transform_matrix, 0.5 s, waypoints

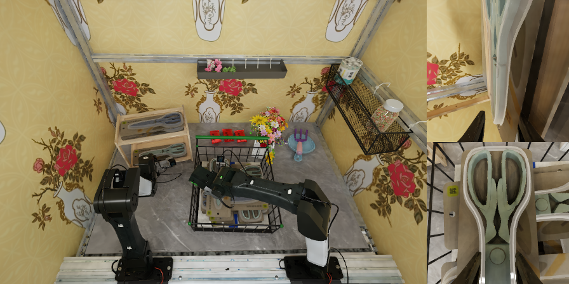R 276 32 126, 54 -4 -84, -8 -100 -1, 38. L 458 355 57, 89 20 -41, -40 -9 -91, 36. Camera -127 57 884, 64 0 -77, -1 -100 0
right matrix: 0.836 -0.078 0.543 0.276 -0.068 -0.997 -0.037 0.032 0.544 -0.006 -0.839 0.126; gripper: 0.038
left matrix: 0.224 -0.400 0.889 0.458 -0.975 -0.093 0.204 0.355 0.001 -0.912 -0.410 0.057; gripper: 0.036

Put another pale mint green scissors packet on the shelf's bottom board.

right matrix: 0.861 -0.037 0.507 0.271 -0.014 -0.999 -0.049 0.029 0.508 0.035 -0.860 0.164; gripper: 0.000
left matrix: 0.215 -0.438 0.873 0.438 -0.976 -0.103 0.189 0.350 0.007 -0.893 -0.450 0.058
